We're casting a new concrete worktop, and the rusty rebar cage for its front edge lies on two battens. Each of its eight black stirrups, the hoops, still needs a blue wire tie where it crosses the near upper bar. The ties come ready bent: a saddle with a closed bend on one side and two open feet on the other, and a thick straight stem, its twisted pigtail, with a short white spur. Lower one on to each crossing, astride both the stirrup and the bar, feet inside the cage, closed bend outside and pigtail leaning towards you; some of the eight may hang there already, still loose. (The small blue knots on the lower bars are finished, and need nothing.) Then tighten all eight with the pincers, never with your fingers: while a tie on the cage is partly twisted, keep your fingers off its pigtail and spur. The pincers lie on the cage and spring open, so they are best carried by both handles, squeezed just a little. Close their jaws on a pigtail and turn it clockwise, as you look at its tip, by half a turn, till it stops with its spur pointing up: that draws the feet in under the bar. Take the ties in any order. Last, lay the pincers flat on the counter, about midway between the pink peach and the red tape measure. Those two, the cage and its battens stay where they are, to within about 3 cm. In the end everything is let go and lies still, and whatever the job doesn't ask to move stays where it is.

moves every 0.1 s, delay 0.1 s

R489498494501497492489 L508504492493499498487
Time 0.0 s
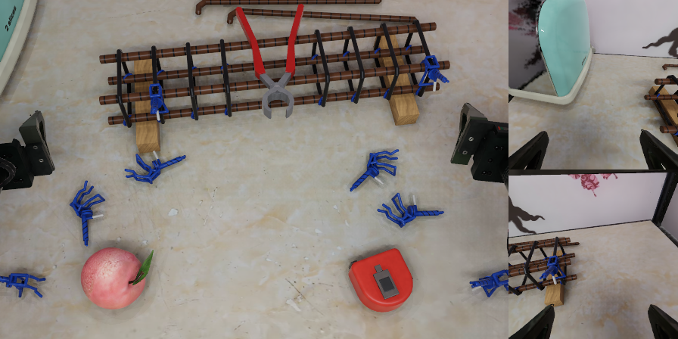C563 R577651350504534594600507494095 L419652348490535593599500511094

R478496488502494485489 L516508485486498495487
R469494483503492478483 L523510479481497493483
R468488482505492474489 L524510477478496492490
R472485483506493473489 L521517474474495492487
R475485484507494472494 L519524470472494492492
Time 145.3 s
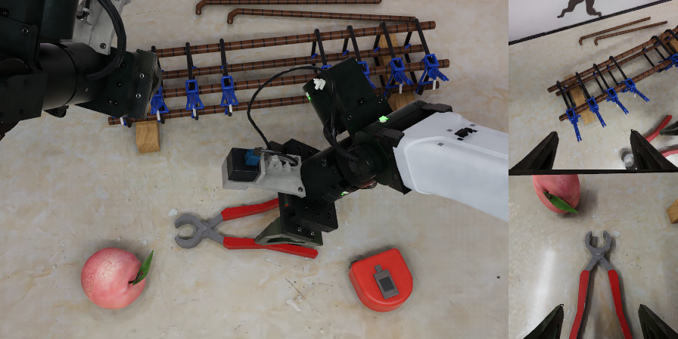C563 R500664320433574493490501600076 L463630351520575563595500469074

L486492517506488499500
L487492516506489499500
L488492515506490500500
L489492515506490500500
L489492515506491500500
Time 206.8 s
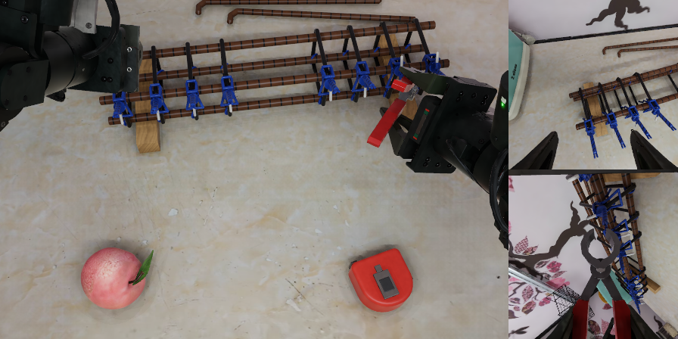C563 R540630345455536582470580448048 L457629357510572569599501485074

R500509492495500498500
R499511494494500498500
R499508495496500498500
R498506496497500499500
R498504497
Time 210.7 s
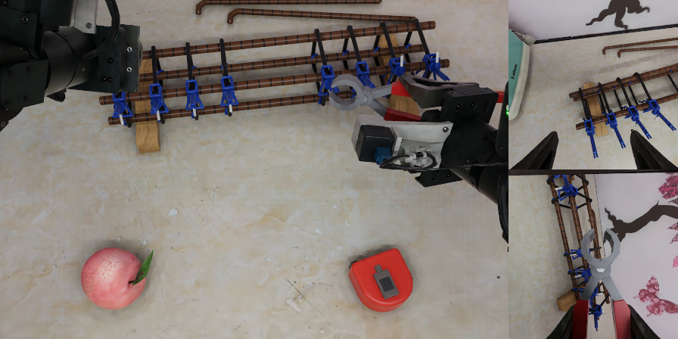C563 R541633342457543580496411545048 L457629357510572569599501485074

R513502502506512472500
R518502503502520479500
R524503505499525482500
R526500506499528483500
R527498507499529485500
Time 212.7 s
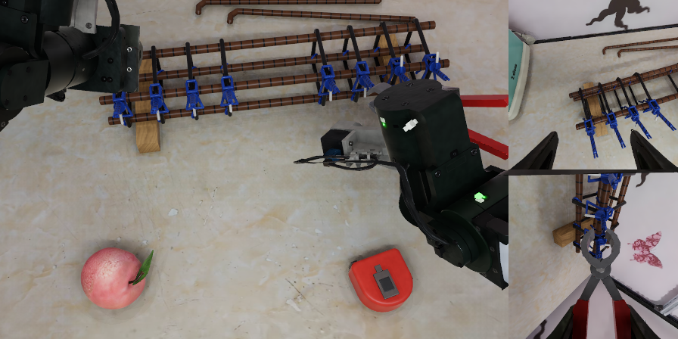C563 R550638344523549584477419554048 L457629357510572569599501485074

R504497505501503499500
R504499503
R503499501
hold
hold
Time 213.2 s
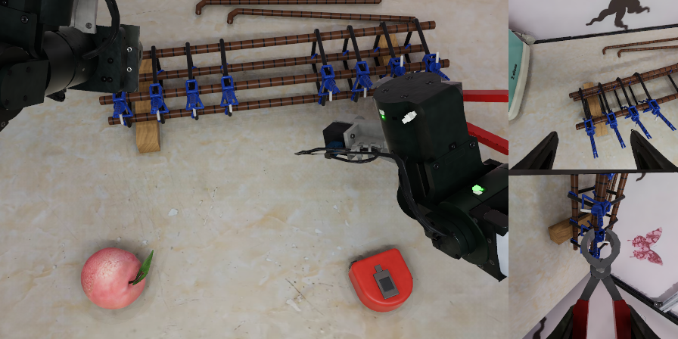C563 R551637345525548584478419554048 L457629357510572569599501485074

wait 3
R499502501
R500502502500501501500
R500502503
R500501504
R500501504
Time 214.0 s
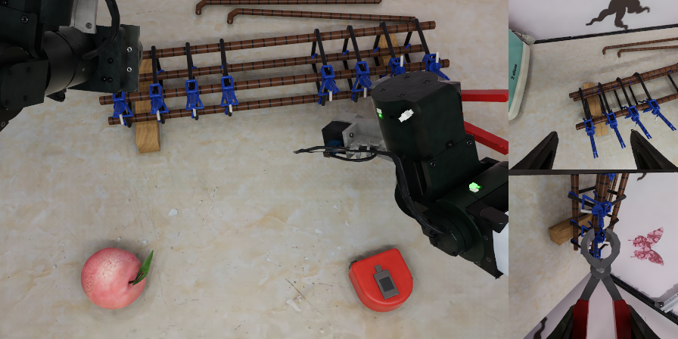C563 R551638346526549583478419554048 L457629357510572569599501485074

R500501504
R500500503
R499500503
R499500504
R499501504
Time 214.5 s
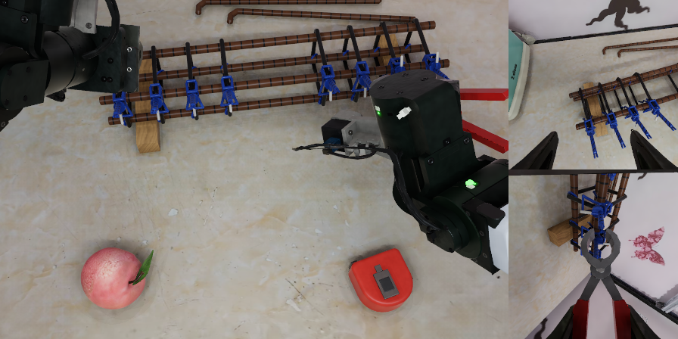C563 R551639347526548583478419554048 L457629357510572569599501485074

R500501504
R500501504
R499501504
R498502505
R498504506
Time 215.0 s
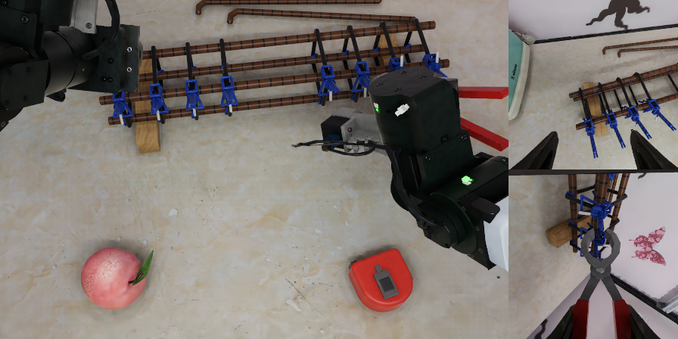C563 R551640348527548583479418554048 L457629357510572569599501485074

R498505507
R498503505
R498501503
R498500501
R498500501
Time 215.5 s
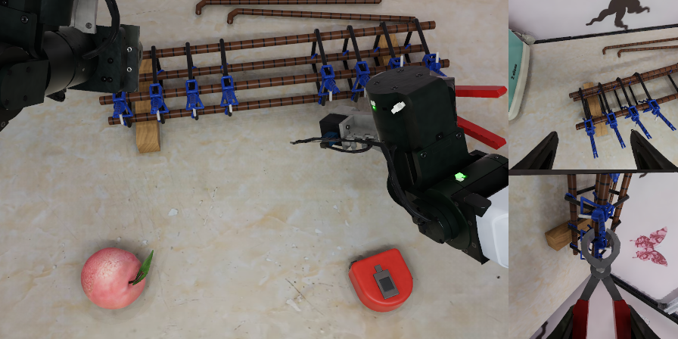C563 R551641349527548583480418554048 L457629357510572569599501485074

R498500501
hold
hold
hold
hold
hold
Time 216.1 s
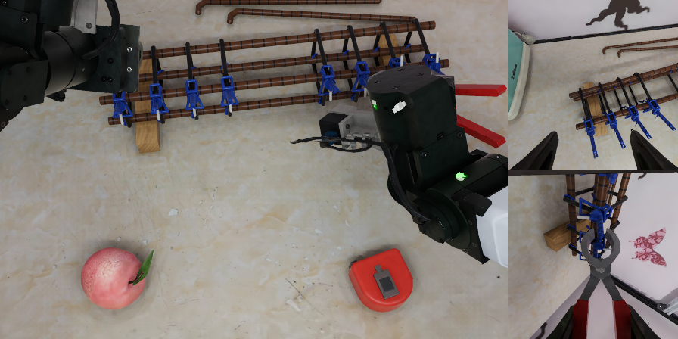C563 R551641350526548584479418554048 L457629357510572569599501485074

hold
hold
hold
hold
R501500500500500500486
R501500500500500500486
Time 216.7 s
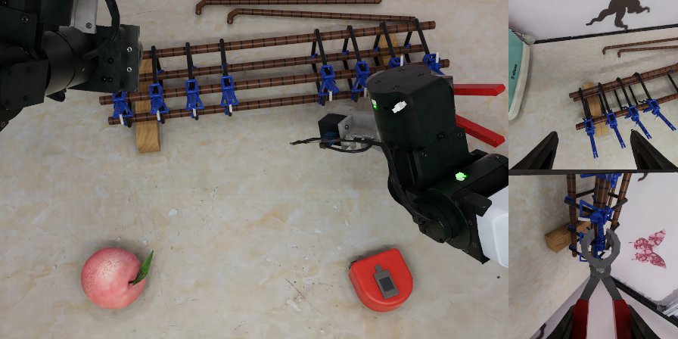C563 R551641350526548584479418554045 L457629357510572569599501485074

R500500500500500500490
R500500499500500500492
R500500499500500500492
R500500499500500500492
R501503498499504507490
R502507496498508513490
R501509494497512520490
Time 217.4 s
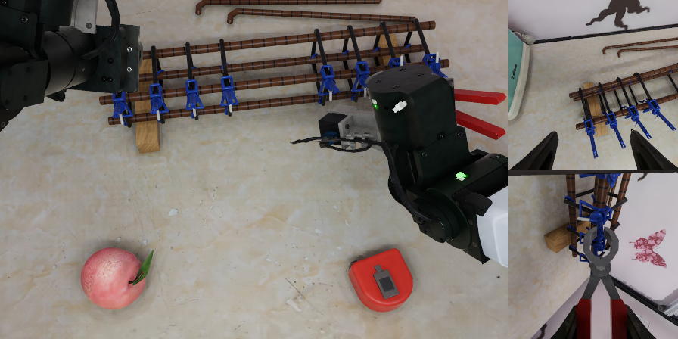C563 R551641349526549583483418554043 L457629357510572569599501485074

R501511493496515523490
R500512493496516525490
R500514492495517525490
R499514492495518526490
R498514492495518526490
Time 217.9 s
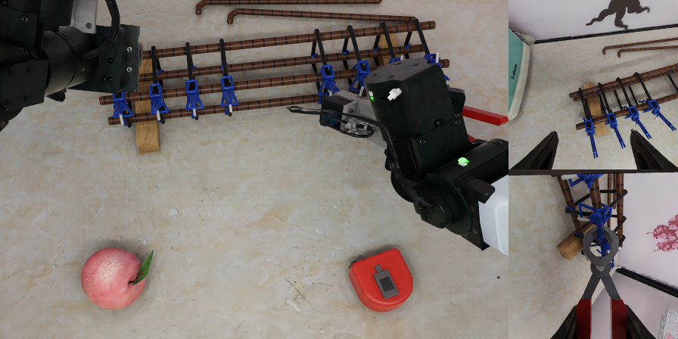C563 R551644347525559577514420558043 L457629357510572569599501485074

R497514491495518526490
R496514491496518526490
R495513491495518526490
R494513491495518526490
R493512492495518526490
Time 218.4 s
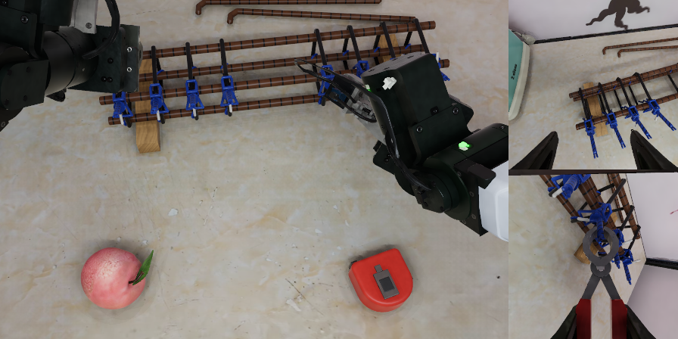C563 R549648345520569569548431554043 L457629357510572569599501485074

R492512492495518526490
R491511492495518526490
R490511492495518526490
R489510492495518526490
R488509493494518526490
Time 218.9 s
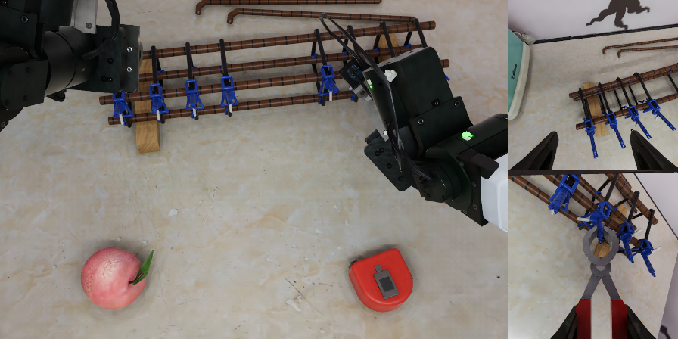C563 R546650343512576564576452544043 L457629357510572569599501485074

R488508493494518526490
R487507493494518526490
R487507494494518526490
R486506494494518526490
R486505495494517526490
